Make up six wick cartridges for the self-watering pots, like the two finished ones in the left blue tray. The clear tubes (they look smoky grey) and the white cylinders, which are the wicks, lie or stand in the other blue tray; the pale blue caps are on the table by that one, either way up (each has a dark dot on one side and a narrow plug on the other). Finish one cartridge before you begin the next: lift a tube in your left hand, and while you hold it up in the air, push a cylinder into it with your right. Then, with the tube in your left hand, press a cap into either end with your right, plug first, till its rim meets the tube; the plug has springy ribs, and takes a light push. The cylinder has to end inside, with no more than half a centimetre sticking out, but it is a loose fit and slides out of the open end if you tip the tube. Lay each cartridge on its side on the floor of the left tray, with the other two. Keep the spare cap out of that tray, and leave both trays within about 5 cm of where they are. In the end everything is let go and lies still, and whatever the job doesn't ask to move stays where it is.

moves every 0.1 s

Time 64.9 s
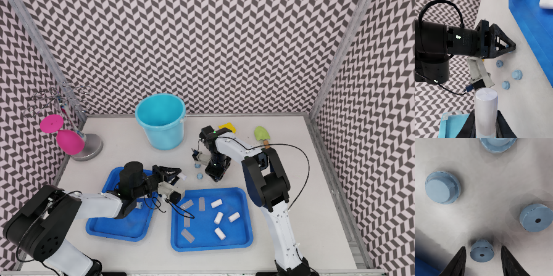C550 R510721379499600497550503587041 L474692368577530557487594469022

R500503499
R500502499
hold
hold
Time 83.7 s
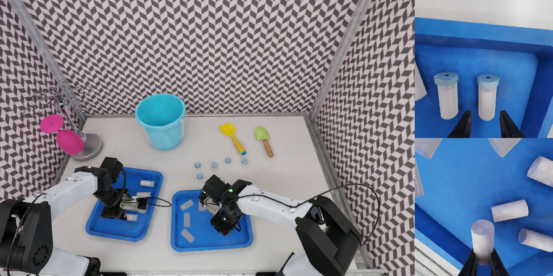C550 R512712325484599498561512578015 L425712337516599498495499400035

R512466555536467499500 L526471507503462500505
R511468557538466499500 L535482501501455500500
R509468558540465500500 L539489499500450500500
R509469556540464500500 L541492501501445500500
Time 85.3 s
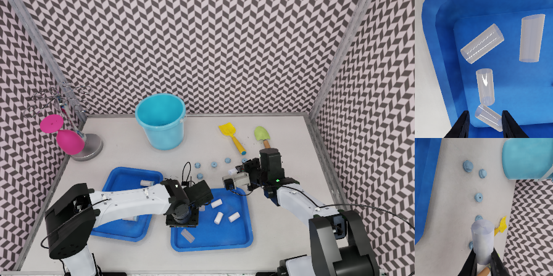C550 R525693374450562561478423560015 L480711329499599513600502499038

R499487504506498502500 L505504506503488502500
R500488503505499502500 L500501506503493502500
R501489503504499502500 L499498506504496502500
R501491501503499501500 L499498506504497502500
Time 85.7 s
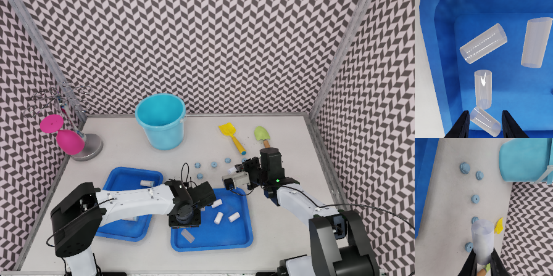C550 R525692375449560562477421558015 L480712329497599513600502505038

R501492501 L499498506504498502500
R501493501 L500498506503498502500
R501494501 L500498506503499502500
R501496501 L500498505503499502500
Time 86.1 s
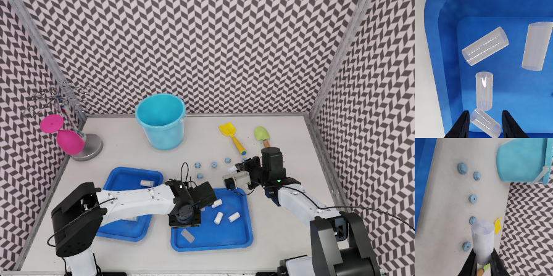C550 R525691375448559562477420556015 L480712330496599515600503506038

R500498501 L500498504
L500498502
hold
hold
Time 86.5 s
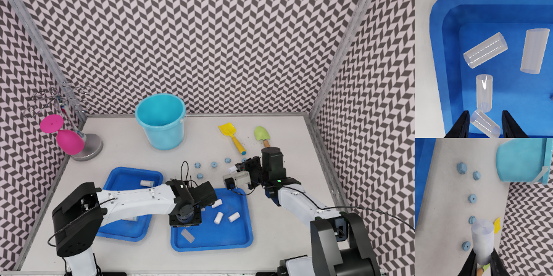C550 R525690375448558562477420556015 L480711330495599516600504507038

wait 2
L503503501500500498500
L505504502
L505510503
L504515503
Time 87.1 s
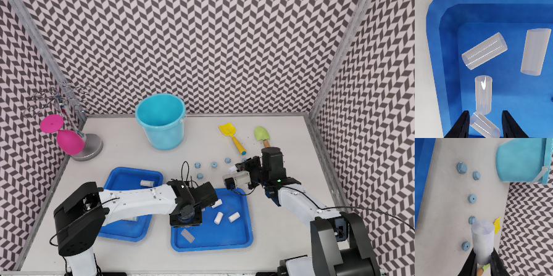C550 R525690375448558562477420556015 L480712331495599516600504507038

L501519502
L497521500
L495519499499500500500
L496516500
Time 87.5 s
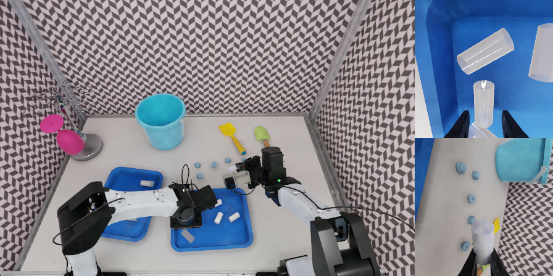C550 R525690375448558563477420556015 L480717330495599516600504507038

L498510501
L497507500
L497506500
L497506500
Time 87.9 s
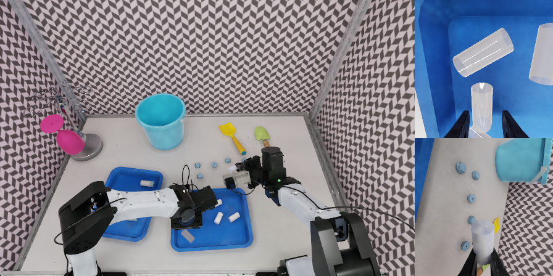C550 R525690375448558563477420556015 L480718331495598517600504507038

L497506500
L496505500
L497504499
L499502500
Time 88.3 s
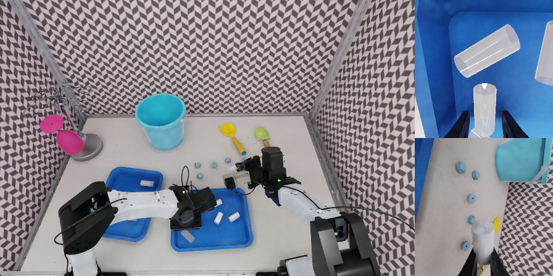C550 R525690375448558563477420556015 L480719330495598517600504507038

hold
hold
hold
hold
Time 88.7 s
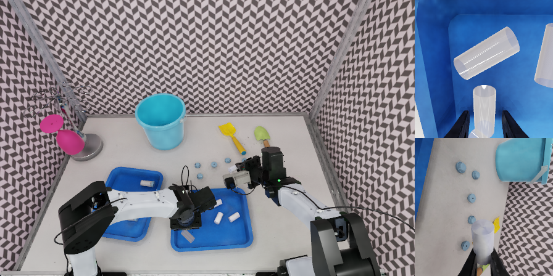C550 R525690375448558563477420556015 L480720331495599517600504507038

L500500499499500500478
L500500499499500500478
L500500499500500500488
hold
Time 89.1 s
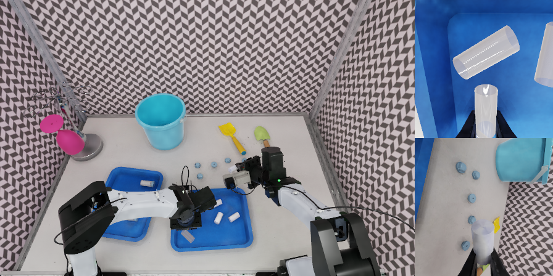C550 R525690375448558563477420556015 L480720330496599516600503507022

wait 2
L498500498499500501506
L496500497
L495496496498502503500
L494492494497504504500
L496480497496511502500
L499468500496516499500
R501499502501501500500 L501457510496525494500
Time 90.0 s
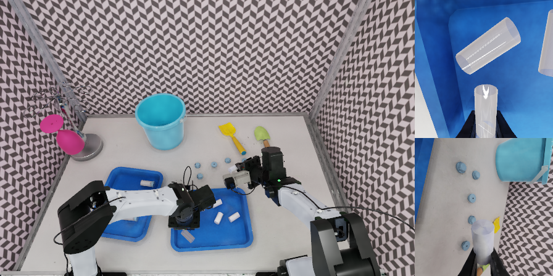C550 R525690375448558563478420556015 L478717330494599512600506497022

R502497504502502500500 L501450517497531489500
R495494506505501500500 L496451524496537487500
R488491508508500500500 L492456525495541487500
R470490508511497501500 L490460527495542487500
